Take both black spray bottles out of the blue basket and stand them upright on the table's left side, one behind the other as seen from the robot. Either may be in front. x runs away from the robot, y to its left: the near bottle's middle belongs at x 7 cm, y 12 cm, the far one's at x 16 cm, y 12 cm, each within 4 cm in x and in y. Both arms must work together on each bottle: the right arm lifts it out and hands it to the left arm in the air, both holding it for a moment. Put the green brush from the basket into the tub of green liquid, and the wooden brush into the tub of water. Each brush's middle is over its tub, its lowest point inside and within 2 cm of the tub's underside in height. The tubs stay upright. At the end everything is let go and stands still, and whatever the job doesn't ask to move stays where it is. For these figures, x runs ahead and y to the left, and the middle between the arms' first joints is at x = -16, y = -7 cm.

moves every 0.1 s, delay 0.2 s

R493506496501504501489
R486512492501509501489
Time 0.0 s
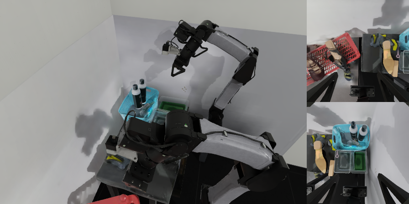C544 R529631450456589510527503596092 L486631316456589513527499596092

R477518486503515502494
R472518486504521505500
R474512492505522507500
R473511496505525508500
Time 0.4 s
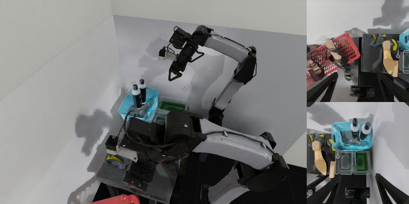C544 R524637445459590512531502595082 L486631316456589513527499596092

R470512496506527509500
R472514495505525507500
R470519495505526506500
R469520495506527506500
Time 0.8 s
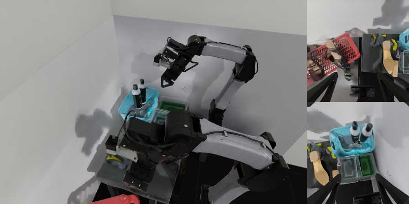C544 R516643439458588522547499589082 L486631316456589513527499596092

R472517495506524506500
R472519494506525506500
R472519494506527507500
R474516494506524507500
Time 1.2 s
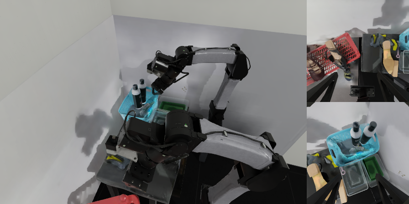C544 R507651434462586533562497578082 L486631316456589513527499596092

R471513493506524508500
R469509492506525509500
R471505493506523509500
R473512494507524507500
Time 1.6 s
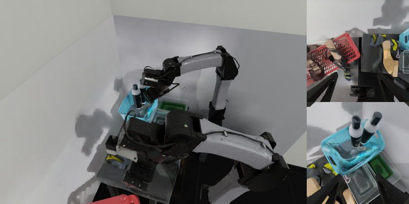C544 R499660430469585543577495564082 L486631316456589513527499596092

R476515496507525505500
R483511499507521504500
R492510511507518501500
R500506522506515499500
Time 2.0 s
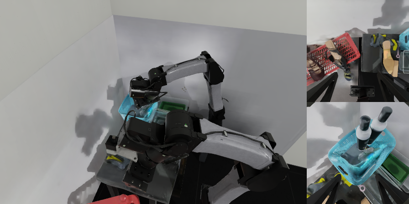C544 R487666425472581551588501547082 L486631316456589513527499596092

R499503526506513499500
R499504527506511497500
R502504526506509496500
R503502522506507496500
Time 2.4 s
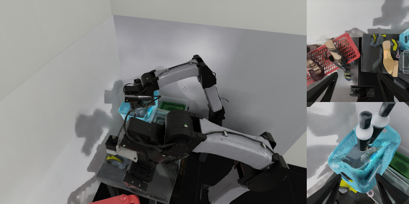C544 R483670427477580555593503536082 L486631316456589513527499596092

R505500519505505496500
R504500518505504496500
R504500518505504496500
R503501518505504496500
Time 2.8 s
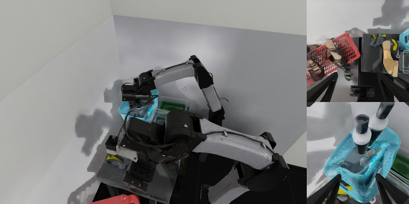C544 R482671431480580556595502531082 L486631316456589513527499596092

R502501517505504496500
R502499514505503496500
R503498511505502497500
R504497509505502497500
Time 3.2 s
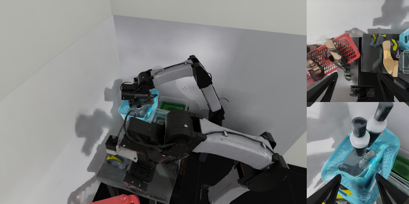C544 R482672434482580557596502528082 L486631316456589513527499596092

R505497509505502497500
R505497509505502497500
R505497509505502497500
R505497509505502496500
R505497509505502496500
R505498508504502496500
R506499507504501496500
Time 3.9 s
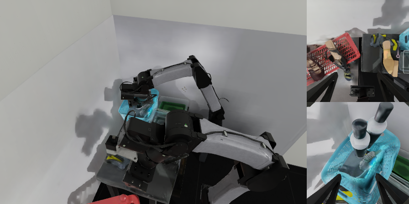C544 R481672434482580558596502528082 L486631316456589513527499596092

R506499507504501496500
R506500507503501496500
R506500507503501496500
R506500507503501496500
R506500507503501496500
R506500506503501496500
R506500506503501496500
R506500506503501496500
R505500505503501496500
R505500505502501497500
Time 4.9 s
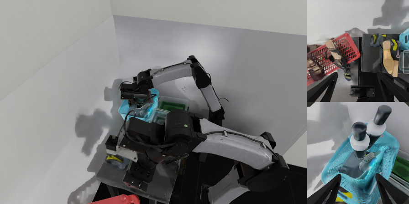C544 R481672435482579559596501528082 L486631316456589513527499596092

R505500504502501497500
R505500504502501497500
R505500504502501497500
R505500504502501497500
R505500504502501497500
R502503513502505497500
R498507522503510496500
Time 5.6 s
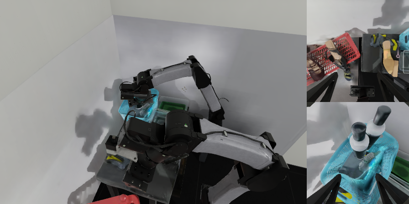C544 R482672435483579559596500527082 L486631316456589513527499596092

R495510531503514497500
R496513534502516496500
R499512533502515496500
R499510532502515497500
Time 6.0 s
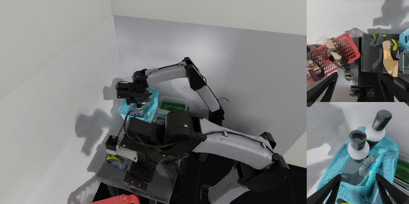C544 R479674442490578562598498518082 L486631316456589513527499596092

R501509527501513497500
R502508523501511497500
R503507519501509497500
R503507516501508496500
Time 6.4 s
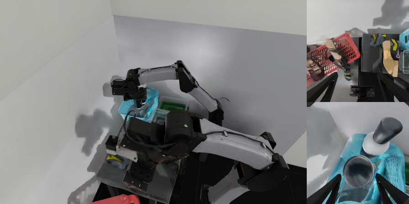C544 R476678452499577563600497504082 L486631316456589513527499596092

R504504510501505496460
R506503505501503496460
R508501501500502496460
R505501500500501498460
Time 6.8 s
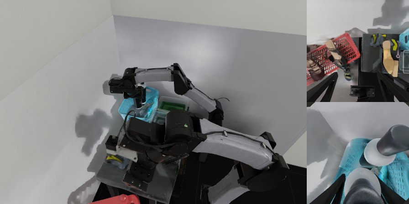C544 R475680458506577563600496496056 L486631316456589513527499596092

R504501500500501498460
R503501500500501499460
R503501500500501499460
R505490500 L501501504502503502494
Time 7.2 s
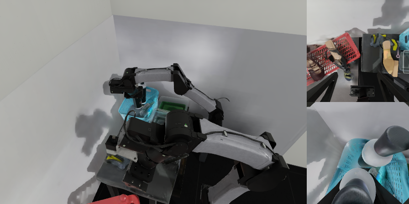C544 R476680458507577563600495495047 L486631316456589513527499596092

R506478499 L502503509504507504494
R508467498500501503490 L505505517508512507500
R511460497500501506490 L507503525512518511500
R516456494501500513490 L507499530515521515500
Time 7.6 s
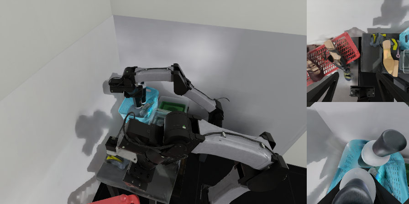C544 R476677458507577563600496495047 L486633317457589515529498596087

R518443492501500521490 L505496532516523518500
R514431491501500531490 L503496533516523518500
R503426491502500538490 L503495533517524519500
R499433491502500539490 L503494534517524519500
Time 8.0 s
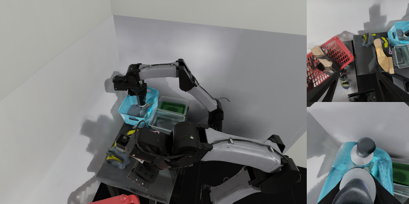C544 R483671457505577563600498494047 L490638323454583533545490589087

R498441490501500538490 L504494533517525519500
R496449487502497533490 L505492534517525520500
R494451485502494531490 L505492534517525520500
R492456483503488524490 L507492534518525520500
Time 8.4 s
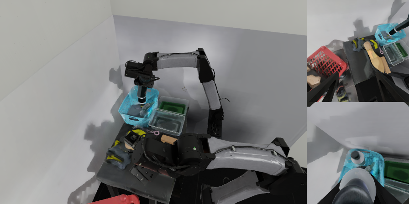C544 R488656456485575565597525494047 L491641332454571553562484576087

R491462482504483518490 L507491533518525520500
R489468480506478512490 L509490533518525520500
R488473478506474507490 L510489534518525521500
R488475476506472505490 L511489534518526521500
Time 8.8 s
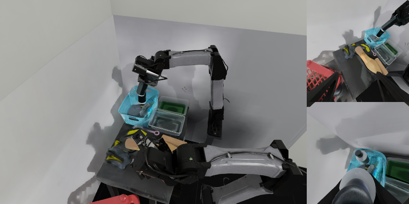C544 R490649453470570565593537503047 L493644340459557571578481560087

R488474475506470505490 L513489534518526521500
R488473474506470505490 L513488533518526521500
R488472474506469505490 L514491532518526520500
R487472473506469505490 L510493537516523518500
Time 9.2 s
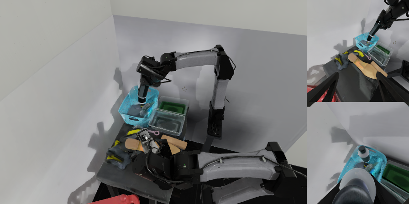C544 R490650449460570560592530526047 L495646348467540586590485541087

R488473473506468505490 L508495542514520515500
R488473471506468505490 L504494543511514511500
R488472471506468505490 L500492538508508508500
R487471470506468506490 L497490524506503506500
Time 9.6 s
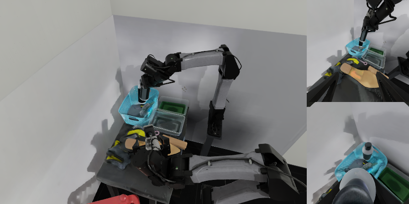C544 R491650444452570552584521550047 L497649360482525595598494520087

R487471470505468506490 L495491511504499504500
R488471469505467506490 L496494503502498502500
R489471469505467506490 L498498501
R490472468505467506490
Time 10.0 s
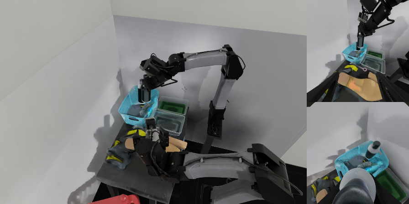C544 R491650439446573543570511571047 L497646367486519597599499515087

R490472468505467506490
R490472467504467506490
R492472466504467506490
R493471464503466507490
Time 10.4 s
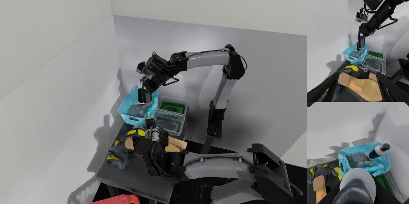C544 R490649435442575533553503585047 L496646367485519597599499516087

R495469463502466507490
R496467460500465509490 L501502501
R496466458498464511490 L501502500
R496463455496464512490
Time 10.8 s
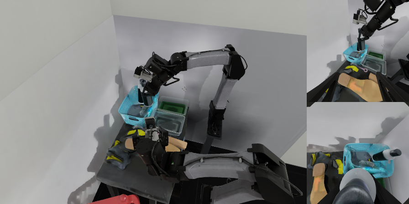C544 R490651429441578519526496596047 L496646367485519597599499516087

R496463454495464513490
R497463454495464513490
R496462454494464514490
R496461454494464515490
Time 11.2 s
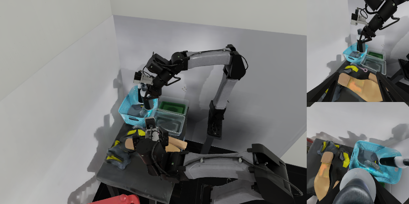C544 R491651421440580502499497600047 L497646368485519597599498516087

R496460453493463515490
R496461453493463514490
R496464452493463513490
R496469452493463512490
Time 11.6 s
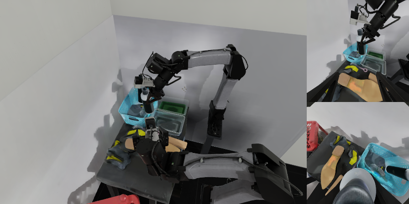C544 R492650413442580486475499597047 L497646368485519597599498516087

R498475451493463510490
R500476450492462509490
R501474450492462510490
R502473450491463510490
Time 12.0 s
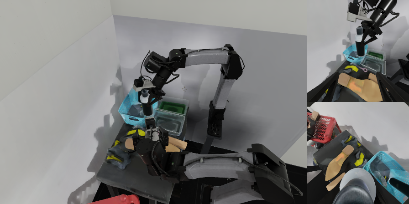C544 R492648405448579467447500585047 L497646368485519597599498516087

R504473452491465510490
R505474459491470509490
R505475463490474508490
R506476466490476508490
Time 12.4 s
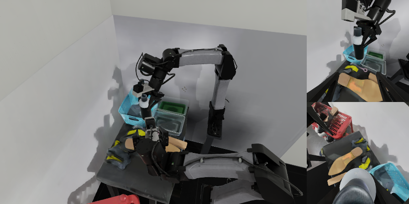C544 R492647396459579454426501567047 L497646368485519597599498516087

R505476466490478508490
R505477467490479507490
R505476469490482507490
R504477470489483507490
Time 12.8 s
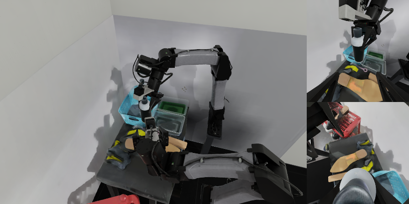C544 R492646392467579448417501555047 L497646368485519597599498516087

R505477470489483506490
R504477471489484506490
R504477474489486506490
R505478476489489506490
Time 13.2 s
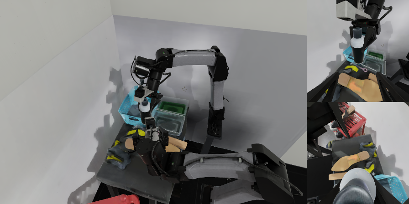C544 R493646390471579445412502548047 L497646368485519597599498516087

R505478478489491506490
R504478478489491506490
R503478478489492506490
R503477478488492506490
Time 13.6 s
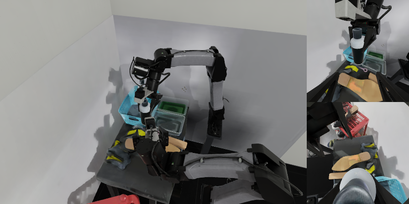C544 R493646389474579444410502544047 L497646368485519597599498516087

R503477478488492506490
R502477479488492506490
R502477479489492506490
R502478479489492506490
R502478479489493506490
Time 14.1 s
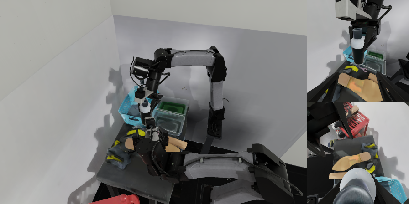C544 R493646389475579444410502543047 L497646368485519597599498516087

R502478479489493506490
R502478479489493506490
R502478479489493506490
R502478479489493506490
R502478479489493506490
R502479481489493506490
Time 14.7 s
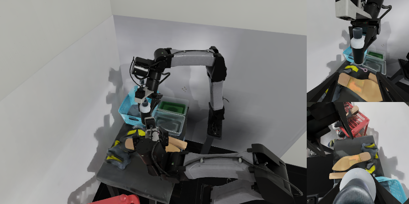C544 R493646388475579444410502543047 L497646368485519597599498516087

R500481485490494506490
R499483489492496506490
R499485491494497505490
R498486492494497505490
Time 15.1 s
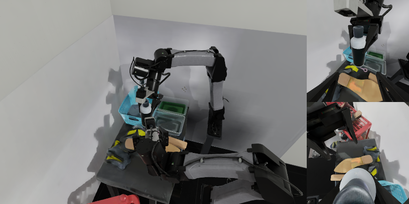C544 R494644386476576440408503540047 L497646368485519597599498516087

R499486492494497505490
R499486493494497505490
R499486493494497505490
R499487493494498505490
R499487493494498505490
R499487493494498505490
R499487493495498504490
R500487493495498504490
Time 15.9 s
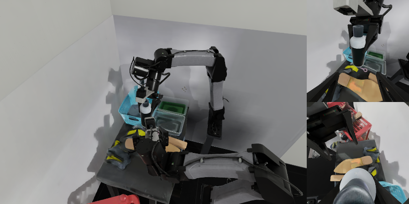C544 R494644385476575439408503539047 L497646368485519597599498516087

R500487493495498504490
R500487493495498504490
R500487493495498504490
R500487494495498504490
R500488494495498504490
R500489495496498504490
R500490497497499503490
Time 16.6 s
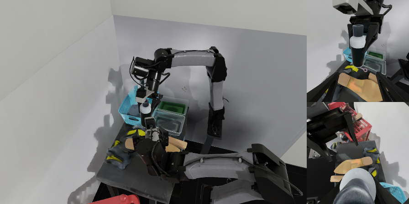C544 R494643384476574437408503538047 L497646368485519597599498516087

R500491497497499503490
R500491497497499503490
R500491497497499503490
R500491498498499503490
R500491498498499503490
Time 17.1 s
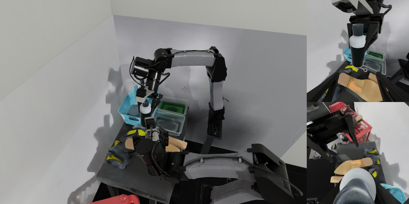C544 R494643384476573436408503538047 L497646368485519597599498516087

R500491498498499503490
R500492498498499503490
R500493498498499503490
R500493498498499503490
R500493498498499503490 L498501510501500500500
R501493498498499503490 L497502520502500501500
R501493498498499503490 L494503530
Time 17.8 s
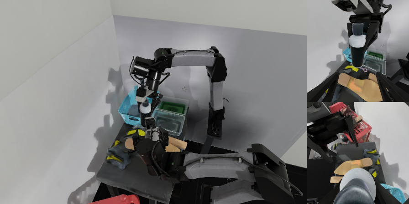C544 R493642384476573436407502538047 L497646368485519597599498516087

R501493498498499502490 L489502534503498503500
R501494499 L485499533503496504500
R501494499 L484496529503495504500
R501494499 L485492523503495505500
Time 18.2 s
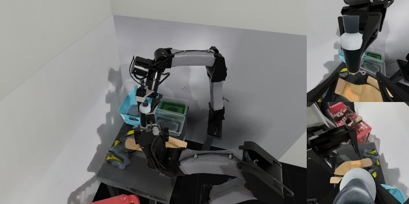C544 R493642384475573436407502538047 L498650377490519598599496511087

R501494499 L485488520504495505500
R501494499 L485485518504496506500
R501494499 L485484517504496506500
R501495500 L486482515504497506500
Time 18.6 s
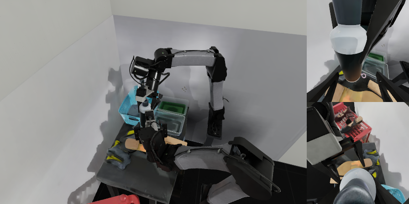C544 R493642383476572435407502537047 L497653383489520597599495513087

R501496500 L486481514504497506500
R501497501 L487482514504497506500
R501497501 L488483515504497506500
R501497501 L488483515504497505500
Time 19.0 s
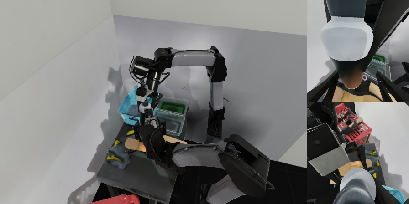C544 R493641383476572435407502537047 L496654386488521597599496513087

R501497501 L488482512504497505500
R501497501 L488481509505497505500
R501498501 L489481507505498506460
R501498501 L489482507504498506460
